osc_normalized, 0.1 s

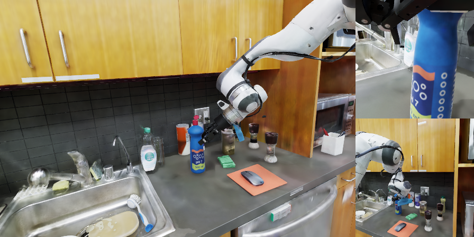R 653 190 161, 45 64 -62, 81 -58 0, 87. Camera -21 575 441, 90 -38 -21, -40 -91 -8

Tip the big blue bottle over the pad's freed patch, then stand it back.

[0.004, 0.006, -0.005, 0.000, 0.000, 0.000, -1.00]
